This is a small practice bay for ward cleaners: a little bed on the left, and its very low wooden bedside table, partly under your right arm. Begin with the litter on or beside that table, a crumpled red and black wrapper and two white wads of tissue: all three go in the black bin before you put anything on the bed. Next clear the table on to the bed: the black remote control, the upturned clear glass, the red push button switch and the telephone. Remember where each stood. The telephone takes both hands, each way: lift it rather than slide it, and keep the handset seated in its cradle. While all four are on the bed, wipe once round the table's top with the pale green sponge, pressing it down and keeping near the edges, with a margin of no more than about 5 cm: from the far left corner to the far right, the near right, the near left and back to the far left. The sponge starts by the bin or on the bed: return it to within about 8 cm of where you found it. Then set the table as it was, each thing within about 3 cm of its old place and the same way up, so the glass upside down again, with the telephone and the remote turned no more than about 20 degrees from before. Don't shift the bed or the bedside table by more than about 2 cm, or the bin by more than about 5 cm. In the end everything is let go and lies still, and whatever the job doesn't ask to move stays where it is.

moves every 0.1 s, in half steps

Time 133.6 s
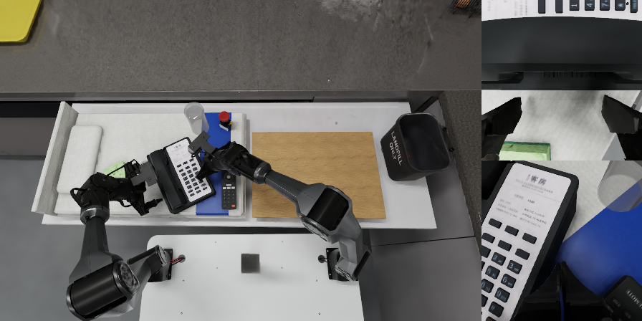C571 R463711327452584526560510579000 L422712306527592527542514410094

R483500492 L515500510
R483496492 L513500509
R483492492 L511498509
R483490490501498502500 L513498509
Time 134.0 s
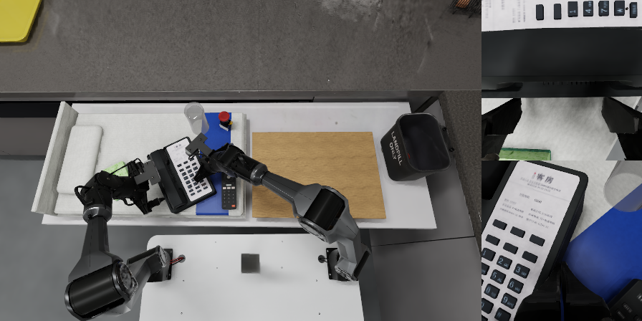C571 R461712326453584526561510579000 L424713307527593527542514410095

R466482474500494506500 L523494508500500494500
R446472455499490513500 L531488508501500487500
R429464439501486518500 L542484509502502483500
R412458422500482523500 L551480513503502481500
R403452411501480525500 L559478513504504476500
R391446399502478529500 L568476513503504474500
R394446401502478529500 L566476513503504474500
R394446402501478527500 L566476513504504476500
R394448402501478527500 L563476512504504476500
R394448402501478527500 L563476512503504474500
R394448402501478527500 L564476514504504476500
R394448402501478527500 L563476512504504476500
R394448402501478527500 L563476512504504476500
R394446402501478527500 L566476513504504476500
R389400404506478536500 L564448522510504476500
R383354408510478543500 L563418533519504478500
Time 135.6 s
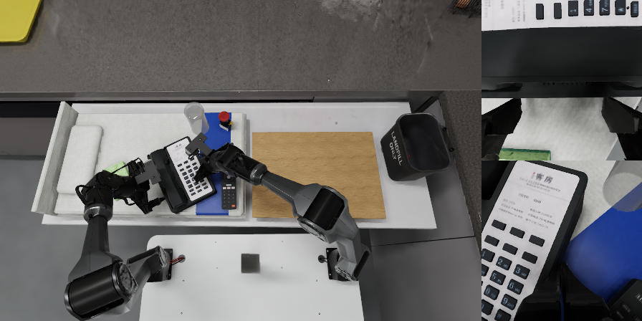C571 R462712326454585526561509579000 L424712307526593526542514410095

R394330407508478545500 L575390538521504478500
R402310407509478547500 L584370541525504477500
R440340409505480540500 L612374544525504477500
R469374411503482534500 L635386546526504474500
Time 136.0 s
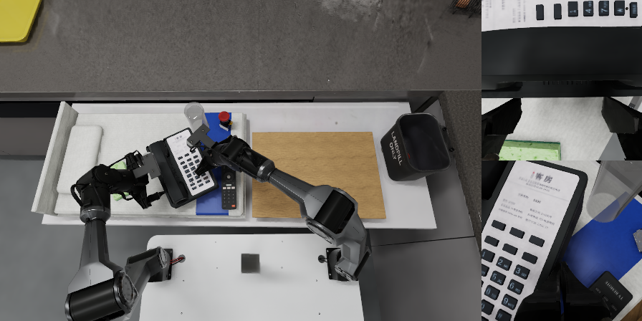C571 R465701328452583528562509578000 L427702309526592530541518410095

R492404417503488532500 L654414549522508473500
R498426426503494532500 L662432553519512472500
R499434436504502536500 L665436558522520473500
R501434450508510537500 L669434564524524475500
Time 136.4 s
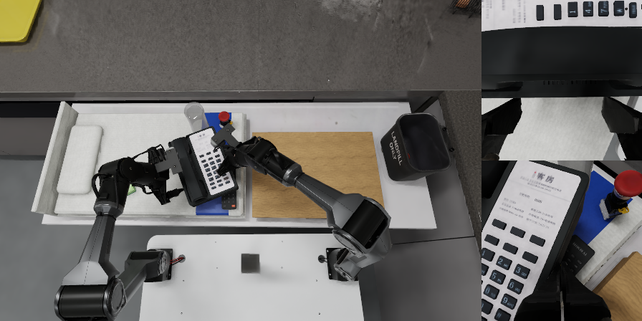C571 R484699327456584531569509572000 L445699312530592524531515406095

R499430459509518541500 L675428564526532472500
R497426468514522542500 L680424560527536472500
R495424474516522543500 L687420554527540470500
R493422483518522545500 L693418546524544468500
